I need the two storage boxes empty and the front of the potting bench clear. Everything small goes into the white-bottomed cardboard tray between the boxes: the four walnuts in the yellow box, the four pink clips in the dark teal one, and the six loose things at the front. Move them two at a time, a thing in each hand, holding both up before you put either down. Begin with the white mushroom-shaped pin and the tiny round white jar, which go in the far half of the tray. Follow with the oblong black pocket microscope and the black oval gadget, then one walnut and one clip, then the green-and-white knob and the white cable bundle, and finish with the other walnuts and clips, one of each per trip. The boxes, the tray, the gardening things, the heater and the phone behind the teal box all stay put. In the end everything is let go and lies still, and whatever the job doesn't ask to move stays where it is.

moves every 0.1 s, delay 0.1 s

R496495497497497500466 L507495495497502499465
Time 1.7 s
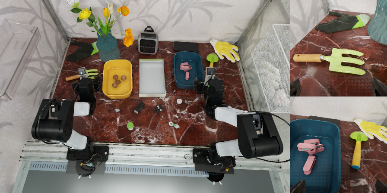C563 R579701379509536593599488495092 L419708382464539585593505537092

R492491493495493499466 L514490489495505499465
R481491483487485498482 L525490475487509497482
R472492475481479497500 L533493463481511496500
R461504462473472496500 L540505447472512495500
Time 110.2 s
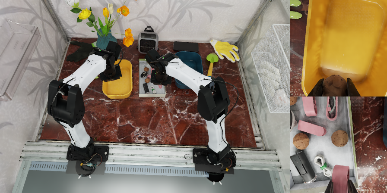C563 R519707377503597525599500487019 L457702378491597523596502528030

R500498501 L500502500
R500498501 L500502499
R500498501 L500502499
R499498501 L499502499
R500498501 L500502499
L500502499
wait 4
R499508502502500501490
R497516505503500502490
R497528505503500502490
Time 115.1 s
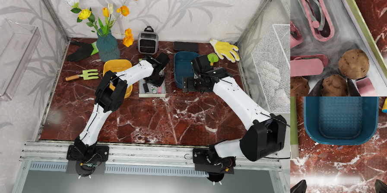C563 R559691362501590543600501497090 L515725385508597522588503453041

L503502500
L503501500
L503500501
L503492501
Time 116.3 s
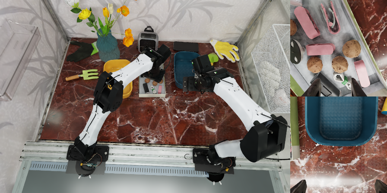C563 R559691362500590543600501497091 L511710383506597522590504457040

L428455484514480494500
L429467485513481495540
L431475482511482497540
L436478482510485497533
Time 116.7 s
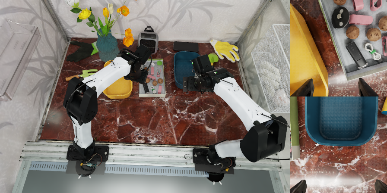C563 R559691362501590543600501497091 L488700375504595530596505474069

L441478482509486497513
L449479485509489497507
L456482486508490497500
L464485488507492497500
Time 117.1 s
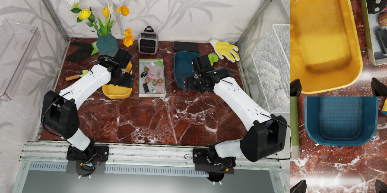C563 R559691362501590543600501497091 L469697369501594534599504487091

L469487489506493498500
L476488492506494498500
L481489494505495498500
L488490497505497499500
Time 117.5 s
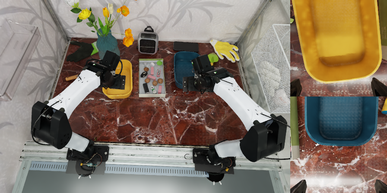C563 R559691362501590543600501497091 L459695365499593536600503495091

L493491499505498499500
L496491499504499499500
L497491500504499499500
L497490500504499499500
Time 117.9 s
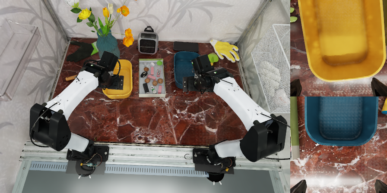C563 R559691362501590543600501497091 L458695365499593537600503496091

L497490500504499499500
L497491500504499499500
L497495500503499499500
L498499500
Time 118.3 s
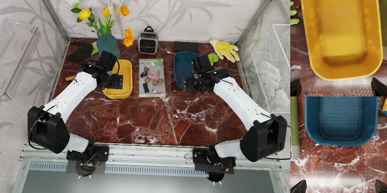C563 R559691362501590543600501497091 L458693365500592540600502497091

L498501500
L499501501
hold
hold
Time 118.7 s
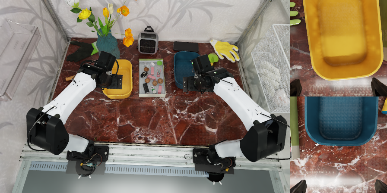C563 R559691362501590543600501497091 L457692365500592540600501497091

hold
hold
hold
hold
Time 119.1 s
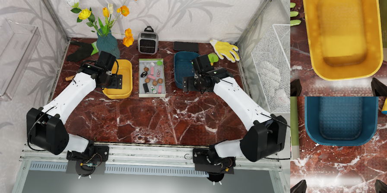C563 R559691362501590543600501497091 L457692365500591540600501497091

hold
hold
hold
hold
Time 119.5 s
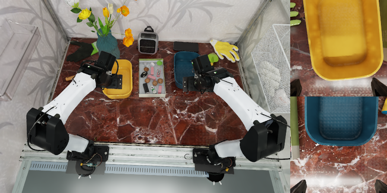C563 R559691362501590543600501497091 L457692365500591540600501497091

hold
hold
hold
hold
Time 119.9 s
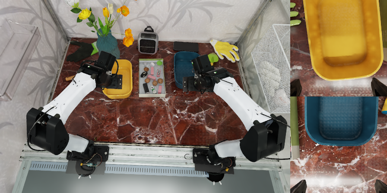C563 R559691362501590543600501497091 L457692365500591540600501497091

done
